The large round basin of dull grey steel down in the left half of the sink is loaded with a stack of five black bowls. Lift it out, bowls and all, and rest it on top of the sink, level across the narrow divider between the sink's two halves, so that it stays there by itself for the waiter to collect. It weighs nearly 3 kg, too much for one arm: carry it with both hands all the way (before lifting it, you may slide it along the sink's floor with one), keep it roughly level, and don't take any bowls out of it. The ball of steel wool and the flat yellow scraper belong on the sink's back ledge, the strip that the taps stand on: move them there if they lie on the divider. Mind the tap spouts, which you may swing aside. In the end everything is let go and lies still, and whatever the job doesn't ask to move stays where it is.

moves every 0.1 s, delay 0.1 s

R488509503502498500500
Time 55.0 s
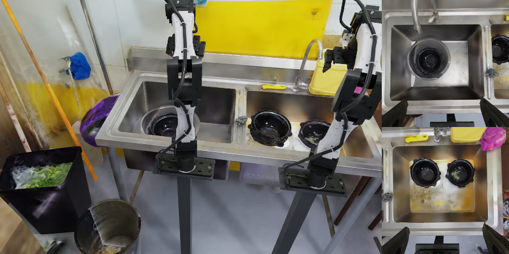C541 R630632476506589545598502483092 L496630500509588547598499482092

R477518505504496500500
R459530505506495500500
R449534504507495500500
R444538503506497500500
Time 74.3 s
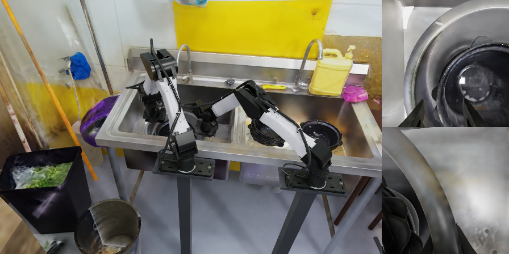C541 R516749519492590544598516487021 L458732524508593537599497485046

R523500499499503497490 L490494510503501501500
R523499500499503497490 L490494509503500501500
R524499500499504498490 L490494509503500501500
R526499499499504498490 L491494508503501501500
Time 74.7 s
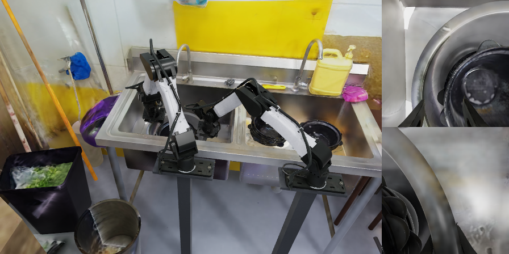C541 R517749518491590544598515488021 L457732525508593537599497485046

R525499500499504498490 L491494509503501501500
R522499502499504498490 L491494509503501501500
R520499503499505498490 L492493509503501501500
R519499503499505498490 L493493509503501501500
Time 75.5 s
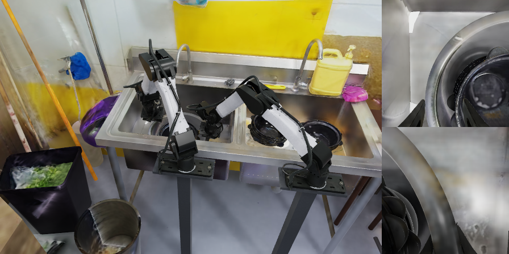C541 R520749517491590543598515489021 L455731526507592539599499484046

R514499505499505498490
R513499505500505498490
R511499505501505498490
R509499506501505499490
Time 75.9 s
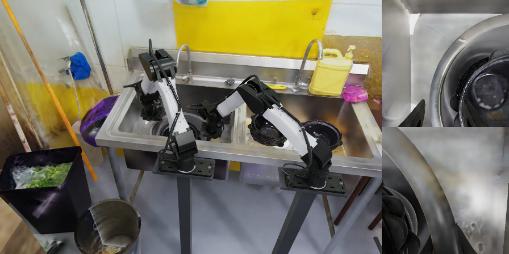C541 R521749516491591541598515489021 L455731527508592539599499483046

R508499506502505499490
R507499506502504499490
R507499506502504499490
R506499506502504499490
R506499506502504499490
R506499505502504499490
R506499505502504499490
R505499505502503499490
R505499505502503499490
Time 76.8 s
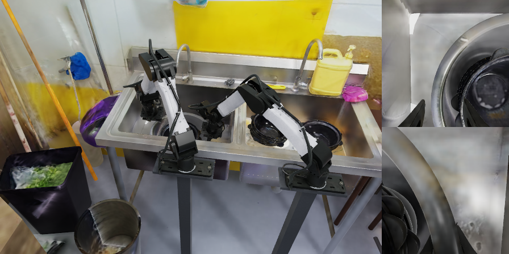C541 R522749516492591541598514488021 L455731527508592539599499484046

R504499505502503499490
R504499505502503499490
R504499504502502499490
R503499504
R503499504
R502499504
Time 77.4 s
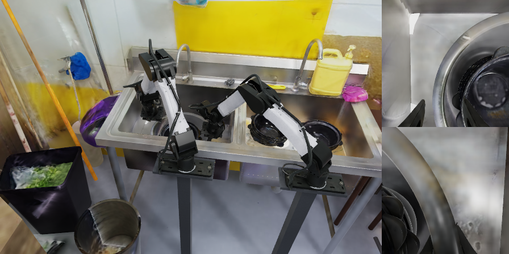C541 R523749516493591541598514487021 L455731527508592539599499484046

R501499503
R501499503
R501499503
R501499503
R501499503
R501499503
R501499503
R501499503
R501499502
R501499502
R502499502
R502500502 L494506489500493500500
R502500502 L488513478500487500500
R502500502 L489524469499485499492
R502500502 L494529467496486499492
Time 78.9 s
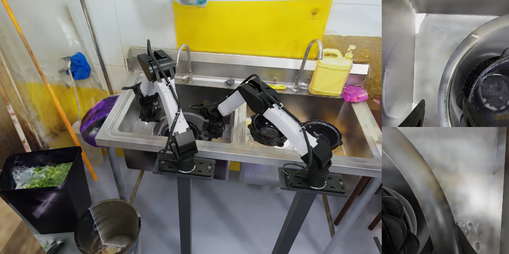C541 R523749517493591541598514486021 L452732525504590542599500490045

R502499502 L499528473496489499500
R502499502 L504529478495492498495
R502499502 L504528482495495498495
R502500502 L504525485496496499500
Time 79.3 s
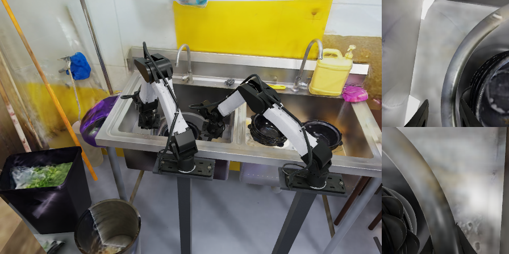C541 R523749517493591541598514486021 L450738520501590543600500499036

R502500502 L503522487497497500500
R502499502 L502521486496497500500
R502500502 L502518486496498500500
R502499502 L501516487496498500500
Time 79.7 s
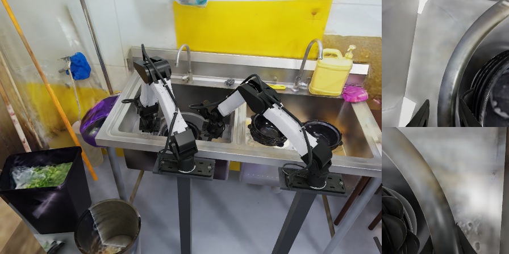C541 R523749517493591541598514486021 L451743519501591542600499500035

R502499502 L502516489497498500500
R502500502 L501517490497498500500
R502499502 L501515490497498501500
R502499502 L501512490497498501500
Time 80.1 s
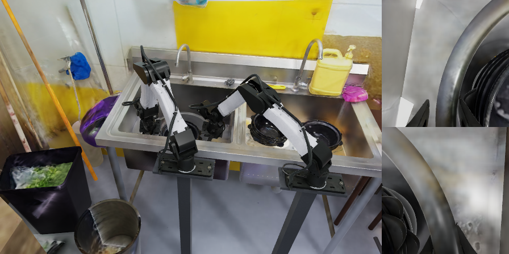C541 R523749517493591541598514486021 L451745519502591542600498500035

R502500502 L500509492497498501500
R502500502 L500508492497498501500
R502500502 L500508492497498501500
R502499502 L500508492497498501500
R502499502 L501507492
R502499502 L500506493
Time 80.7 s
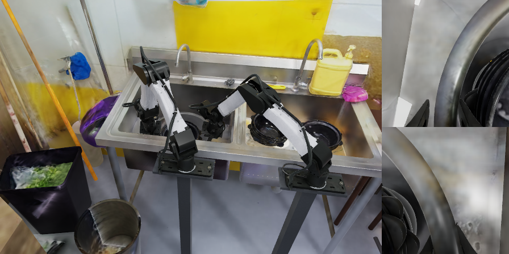C541 R523749517493591541598514486021 L451747518502591542600498501035

R502499502 L501505493
R502499502 L500504494
R502499502 L500503495
R502499502 L500501497
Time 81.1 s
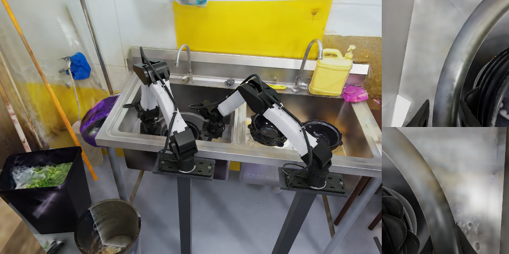C541 R523749517493591541598514486021 L451748517501591540600498502035

R502499502 L500501498
R502499502
R502499502
R502499502
R502499502 L500500500500501500464
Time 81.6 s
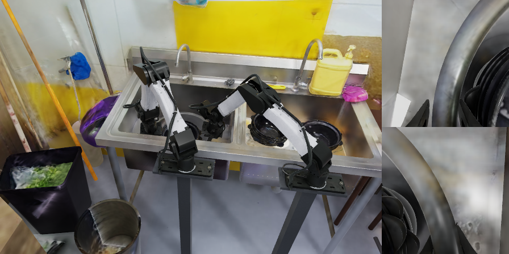C541 R523749517493591541598514486021 L451748517501592540600498502035

R502499502 L500500500500501500464
R502499502 L495500499500502503475
R502499502 L495499500500505504476
R502499502 L495500500500505504476
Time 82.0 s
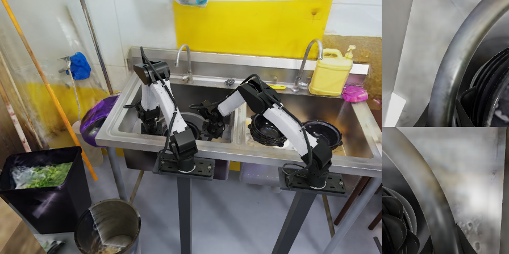C541 R523749517493591541598514486021 L452748517502592540600495506024

R502499502 L495500500500505504476
R502499502 L495499500500505504490
R502499502 L495499500500505504490
R502499502 L496500500500505504490
R502499502 L496500500500505504490
R502499502 L495499500500505504490
R502499502 L496500500500505504490
R502499502 L496500500500505504490
R502499502 L495499500500505504490
R502499502 L496499500500505504490
R502499502 L495500500500505504490
R502499502 L495500500500505504490
R502499502 L495499500500505504490
R502499502 L496500500500505504490
R500492507503501498490 L495495505502504502490
R497485512504501497490 L494491510504502499490
R495483513505500497490 L495491512504501498490
R495482513505500498490 L496490513504500497490
R495483513506500498490 L496489514505501498490
R495483514506500498490 L496488514505501498490
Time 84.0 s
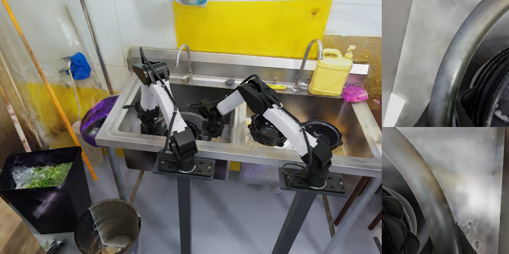C541 R523748517494591540598512486021 L452748517504592540599493507024

R495483514506500499490 L496488515505501499490
R496483514507500499490 L496487515505501499490
R496483514507500499490 L496487515505501499490
R497484513506500499490 L496487515506501499490
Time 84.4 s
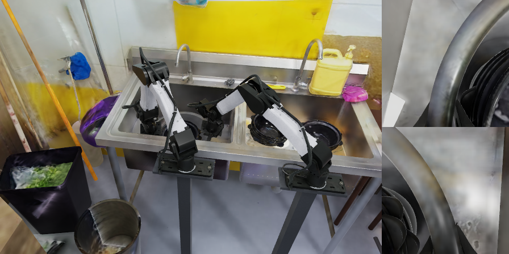C541 R523748517495592540598511486021 L452748517504592540599492508024

R497478513506500499490 L496481515506501499490
R497472513506500499490 L497475515505501499490
R496460514507500499490 L496464515505501500490
R496448515507500499490 L495452517506502501490
R496433516507500499490 L496436517507502502490
R496419519509500500490 L495422521509503504490
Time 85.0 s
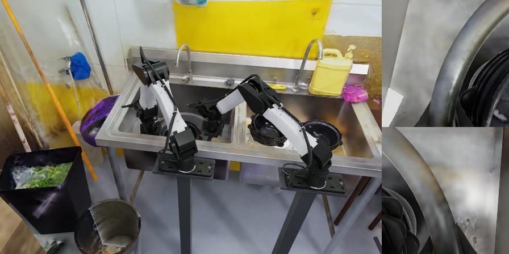C541 R524747514496594534599509486021 L453747513507594532599489511022

R493424526512500502490 L492425529514504505490
R492431532516501502490 L490431537518505505490
R495421533516502502490 L494422538518505505490
R497426530515501501490 L496428534516505504490
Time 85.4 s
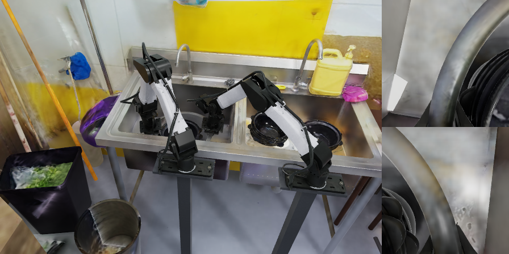C541 R523741513496595532599509486021 L453741512506595529599490512022

R495430531515501502490 L494432536517505505490
R497420532516502502490 L496421538518505505490
R498425531515502502490 L497427536517505505490
R497428531515502502490 L496430538518505505490
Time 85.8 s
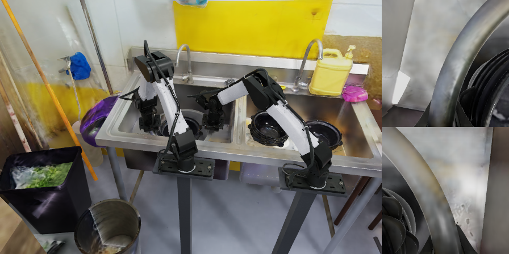C541 R524734512496596529599508487021 L453734510507596527599490513022

R496438534517502502490 L495438540519506506490
R500423527516502503490 L498423533517506506490
R500424526515502503490 L499424532517506506490
R499426527516502503490 L497427535518506506490
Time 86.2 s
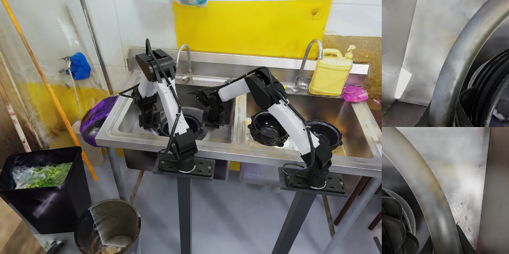C541 R524729512496596529599508487021 L453729510506596526599490514022

R500437529517503502490 L498438537519507506490
R504426521514503502490 L501427530517507506490
R503428520514503502490 L502428528516507506490
R502430522515503503490 L500430531517507506490
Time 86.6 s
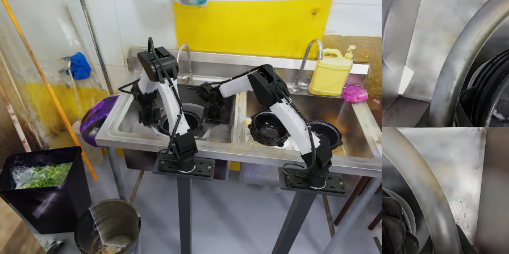C541 R525724511496596529599508488021 L454724509506596526598490514022

R504420518516503503490 L502419527518507507490
R504427516514503503490 L502426526517507506490
R503431518515503503490 L501430528517507506490
R505423514515503503490 L502421523518508507490
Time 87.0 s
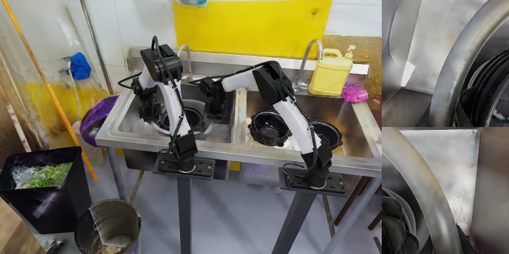C541 R525717511496595529599508488021 L455717508506596527598490514022

R504429513514503503490 L502427523517508507490
R502432515515503504490 L500430525518508507490
R508424512515503504490 L505421522518508508490
R508430512514503503490 L505428522517508507490
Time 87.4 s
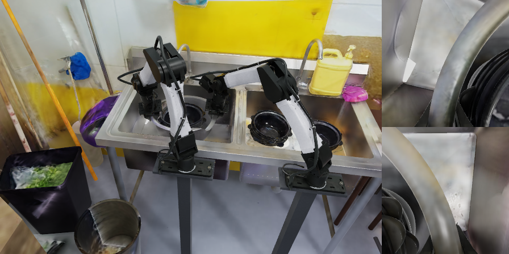C541 R527711509496595530599508488021 L456711507506596527598490515022

R505434514514503504490 L503432524517508507490
R510426511515503504490 L507422521518508508490
R508432512514503504490 L506428522517508508490
R507434514514503504490 L503430524518508508490
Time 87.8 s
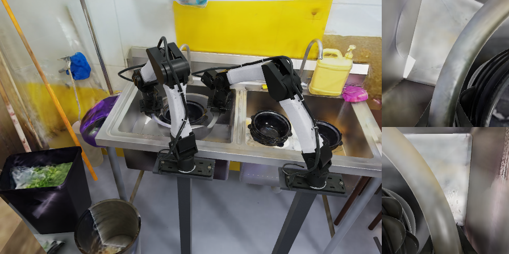C541 R529705506496596528599508488021 L459705504506597525598490515022

R518429513515503504490 L513424523519508509490
R517435514515504505490 L512430524518508508490
R514438514515503504490 L509433525518507508490
R521431512515503504490 L517426521518507508490
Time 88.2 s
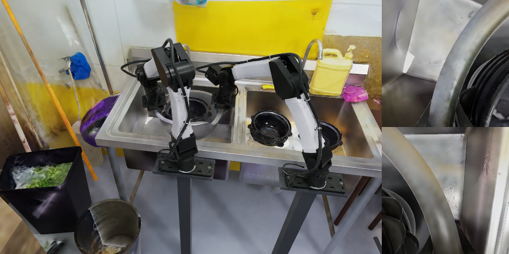C541 R533699505496596529599508487021 L462699502506597525598490514022

R517437511513503504490 L514432520517508508490
R526432510513503505490 L522428518517507508490
R532433512515503504490 L528427520519507508490
R526439513515502505490 L521433522519507508490
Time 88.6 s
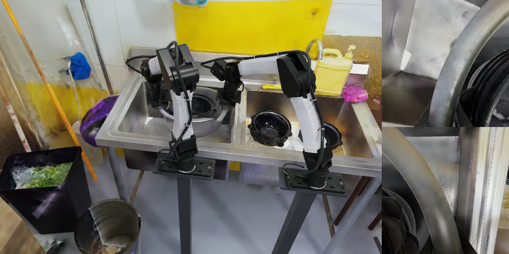C541 R539693503496596528599508487021 L468693501506597525598490514022

R527438512515502504490 L523433519519506508490
R531442511514502504490 L529437517518507508490
R539444509513501505490 L535439515517506508490
R545444509514501504490 L540440515517506508490
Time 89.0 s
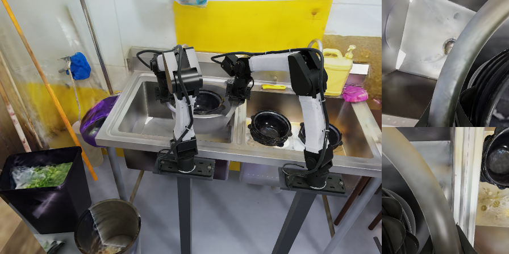C541 R550687502496596529599509486021 L479687501506596526599491513022

R546449510514501504490 L542447514517505507490
R544455511514500504490 L540451513517505507490
R542459511514499504490 L538456511516504508490
R542461510514499504490 L538460509516504507490
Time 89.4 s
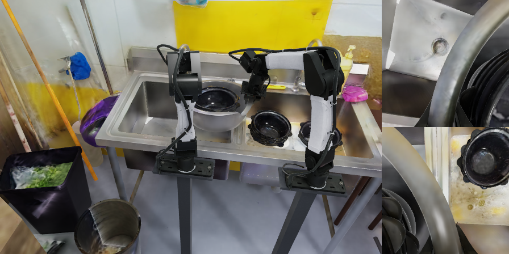C541 R563685502496596529598509484021 L493684502506596527599491512022

R543463510513499503490 L538462508515504507490
R542465510513498503490 L538465507515503506490
R540472510513497502490 L536473506514503506490
R537477510513497501490 L532479506513503506490
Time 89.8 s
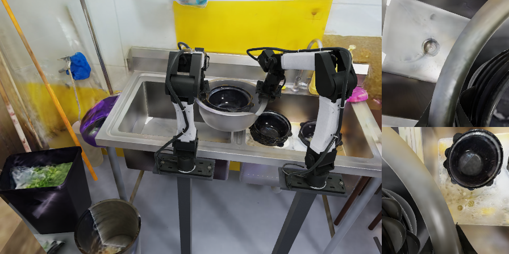C541 R578685501494595530598512481021 L508683502504596529599492511022

R530479509513496500490 L526483505512503506490
R523484509512496500490 L519490505510503505490
R517487508511496499490 L512494503508503505490
R512489507510495499490 L508496501507503505490
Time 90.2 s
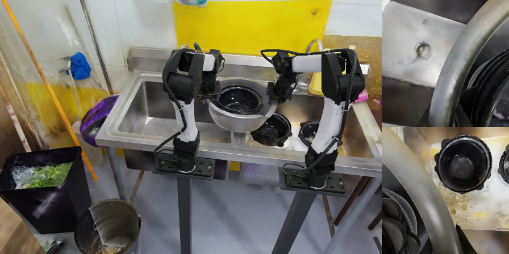C541 R588686502493594534597514481021 L518684503503593536599493510022

R507488505509495499490 L503495499505503505490
R503492504507496500490 L499498497503503505490
R502495503505496500490 L497502496502503506490
R501497503504497500490 L497504495502503506490
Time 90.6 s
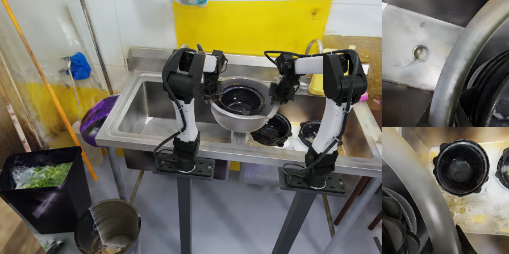C541 R590686502493593536597515482021 L520684504504593537599492510022

R501498503504497500490 L496505494501503506490
R500501501502497500490 L495507492499503507490
R500504499501497500490 L495509490498503507490
R499506498500497501490 L495511489497503507490
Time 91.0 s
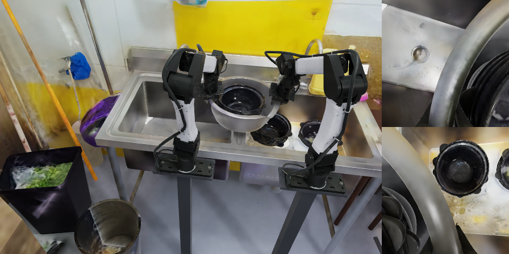C541 R590686502493593537597515483021 L520684504504592538599491510021

R499506498500497501490 L495511489497503507490
R499506498500497500490 L495511489497503507490
R500506498500497500490 L495511489497503507490
R500506498500497501490 L495511489497503507490
R499506498500497501490 L495510490497503507490
R499506498500497500490 L495510490497503507490
R500506498500497500490 L495510490497503507490
R500506498500497501490 L496510491497503506490
R499506498500497501490 L496509491497503506490
R499506498500497501490 L496510491497503506490
R499506498500497500490 L495510491497503506490
R500506498 L496510491497503506490
R499506498 L496510491497503506490
R500506498 L496510491497503506490
R499506498500497501526 L496510491497503506521
R499506498500497501526 L496509491497503506521
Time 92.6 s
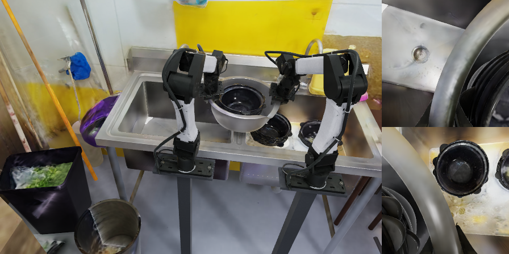C541 R590686502493593537597514483023 L520684504503592538599492509023

R498506498499497501520 L496508491497502505517
R488505496499495505500 L502500498500497497500
R487504496498496505500 L502501498499495496500
R487504495498496505500 L502500497499495495500
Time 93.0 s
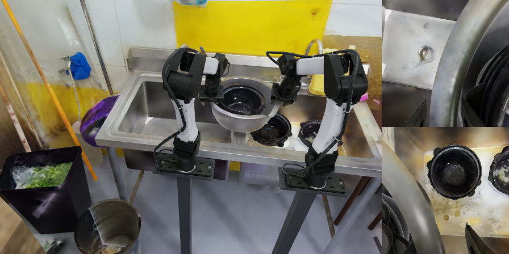C541 R593687503497592538598510482046 L519686502498593537600501502041

R489490492498498505500 L503485498500493492500
R491476489498500505500 L505469499502492490500
R493455484500500505500 L504448494502494490500
R494433484504499505500 L503429494506496492500
